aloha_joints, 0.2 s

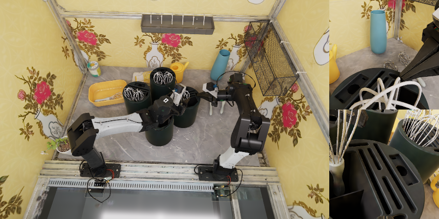R joints -8 93 74 -55 -68 -89, 344 -199 224, 24 90 -37, 96 -15 26, 1. L joints -61 94 66 15 -22 -6, 299 -112 268, 76 -62 -20, -63 -78 2, 46. Camera -199 -27 941, 53 1 -85, 3 -100 1
[-1.073, 1.644, 1.158, 0.270, -0.377, -0.097, 0.52, -0.148, 1.621, 1.295, -0.968, -1.181, -1.553, 0.01]

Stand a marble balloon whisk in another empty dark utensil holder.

[-1.077, 1.690, 1.096, 0.395, -0.384, -0.097, 0.01, -0.139, 1.625, 1.250, -0.967, -1.093, -1.562, 0.02]
